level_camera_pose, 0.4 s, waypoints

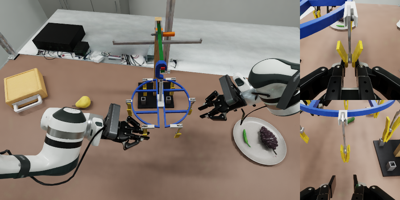R 228 620 364, -71 71 0, 0 0 100, 37. L -19 612 252, 91 42 0, 0 0 -100, 18. Camera 839, 0 82 57, 100 0 0
R557655341429571500500500600037 L495653313591542500500500400018

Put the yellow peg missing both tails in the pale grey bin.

L494646311591542500500500400000
